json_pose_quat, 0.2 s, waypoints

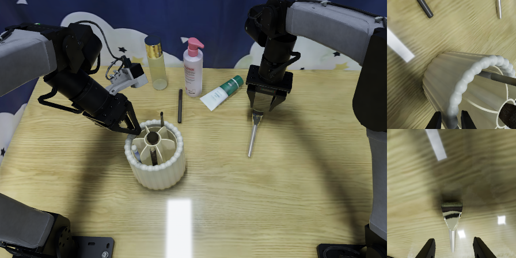R 357 -121 60, -16 4 -99, -26 -97 1, 44. L 240 183 117, -8 -54 -84, -50 -70 50, 24. Camera -73 36 616, 53 2 -85, 3 -100 -1
{"right": {"position": [0.357, -0.121, 0.060], "rotation": [0.008, -0.988, 0.129, 0.081], "gripper": 0.044}, "left": {"position": [0.240, 0.183, 0.117], "rotation": [0.282, 0.922, -0.263, 0.035], "gripper": 0.024}}

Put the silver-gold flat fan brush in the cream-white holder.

{"right": {"position": [0.373, -0.111, 0.041], "rotation": [0.031, -0.990, 0.131, 0.049], "gripper": 0.045}, "left": {"position": [0.239, 0.184, 0.115], "rotation": [0.278, 0.924, -0.261, 0.030], "gripper": 0.020}}
